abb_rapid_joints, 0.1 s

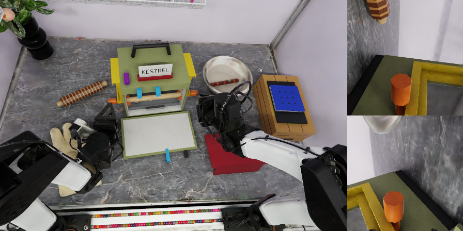R joints 24 89 36 22 4 98, 387 -149 95, 81 27 -52, -52 -8 -85, 44. L joints -37 102 16 77 -34 -98, 346 159 91, 99 -4 -16, 16 4 99, 44. Camera 12 22 734, 44 -10 -89, -5 -99 9
T_ROB_R: MoveAbsJ [23.8,88.6,35.8,22.1,4.4,97.7], vmax, fine, tool0;
T_ROB_R: g_MoveTo 43.8;
T_ROB_L: MoveAbsJ [-37.4,102.5,16.1,76.6,-34.2,-97.5], vmax, fine, tool0;
T_ROB_L: g_MoveTo 44.1;

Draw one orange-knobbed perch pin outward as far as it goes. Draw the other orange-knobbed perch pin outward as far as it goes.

T_ROB_R: g_MoveTo 43.7;
T_ROB_L: MoveAbsJ [-36.9,103.3,14.7,77.2,-33.8,-97.5], vmax, fine, tool0;
T_ROB_L: g_MoveTo 44.3;
